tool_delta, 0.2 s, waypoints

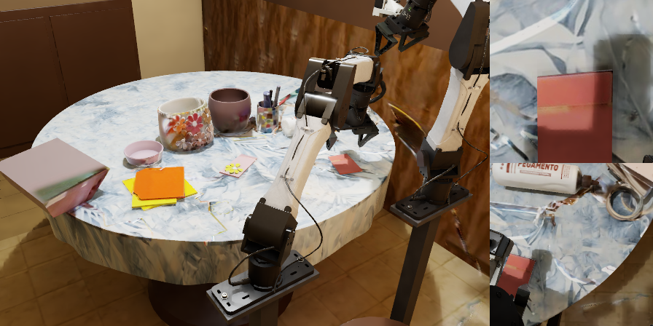R 387 332 1151, -26 90 36, 84 2 55, 92. L 277 572 1065, -6 97 22, 98 1 22, 92. Camera 638, 0 51 86, 100 0 0

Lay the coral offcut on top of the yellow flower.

R500500500500500500500 L497502515500500500500
